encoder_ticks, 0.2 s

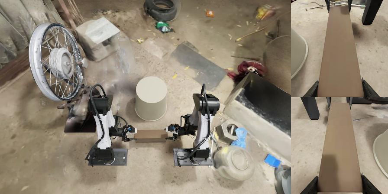R joints -2 134 25 15 -58 -95, 171 -112 147, -1 85 -52, 100 2 0, 61. L joints 1 136 22 22 59 92, 168 109 146, 0 -85 -52, -100 0 -1, 61. Camera -98 26 1213, 47 1 -88, 0 -100 -1
2027,3577,2329,2219,1391,967,61,2058,3592,2302,2293,2721,3096,61

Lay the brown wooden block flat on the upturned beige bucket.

2026,3578,2330,2219,1390,966,20,2058,3592,2303,2292,2722,3097,20
